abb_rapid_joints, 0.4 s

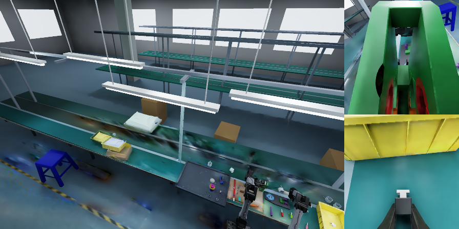R joints -17 139 99 -52 55 94, 379 -453 15, -26 -77 -58, -94 33 -1, 21. L joints -9 115 85 -27 63 74, 424 -20 166, 9 -91 -40, -95 4 -31, 27. Camera -861 589 1754, 80 25 -54, 30 -95 0
T_ROB_R: MoveAbsJ [-16.8,138.8,98.7,-51.7,55.3,93.9], vmax, fine, tool0;
T_ROB_R: g_MoveTo 21.2;
T_ROB_L: MoveAbsJ [-9.5,115.2,85.3,-27.5,63.4,74.4], vmax, fine, tool0;
T_ROB_L: g_MoveTo 26.6;

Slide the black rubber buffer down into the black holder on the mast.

T_ROB_R: MoveAbsJ [-16.7,137.9,98.5,-52.4,55.5,94.1], vmax, fine, tool0;
T_ROB_R: g_MoveTo 0.0;
T_ROB_L: g_MoveTo 0.0;
